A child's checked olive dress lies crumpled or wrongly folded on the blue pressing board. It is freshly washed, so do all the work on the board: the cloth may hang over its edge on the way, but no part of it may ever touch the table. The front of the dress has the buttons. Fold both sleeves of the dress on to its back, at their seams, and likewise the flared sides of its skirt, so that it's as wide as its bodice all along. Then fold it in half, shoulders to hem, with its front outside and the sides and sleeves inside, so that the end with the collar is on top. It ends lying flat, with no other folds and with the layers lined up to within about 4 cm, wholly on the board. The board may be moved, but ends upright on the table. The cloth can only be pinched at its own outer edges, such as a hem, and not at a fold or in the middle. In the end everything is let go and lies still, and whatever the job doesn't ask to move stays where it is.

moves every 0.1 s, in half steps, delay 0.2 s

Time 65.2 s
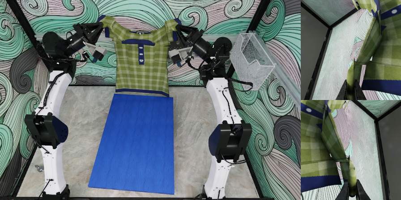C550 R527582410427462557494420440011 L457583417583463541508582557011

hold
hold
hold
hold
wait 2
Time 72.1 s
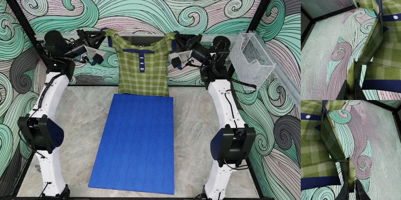C550 R528593412427480566497406467011 L457594419584479550505595530011

hold
hold
hold
hold
hold
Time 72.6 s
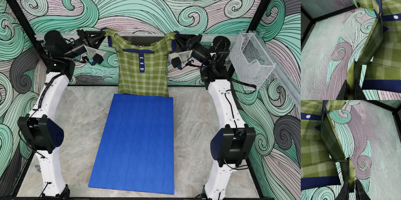C550 R528593412427480566497406467011 L457594419584479550505595531011

hold
hold
hold
hold
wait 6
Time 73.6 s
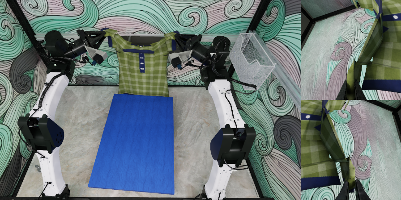C550 R528593412427480566497406467011 L457594419584479550505595530011

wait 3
R498500474490500501490 L498500472490500501490
R496500446480500502490 L496498446478500502490
R494500422470500502490 L494496420470500502490
R494488400466500503490 L492474396470500504490
R491482388466500505490 L488466383470500504490
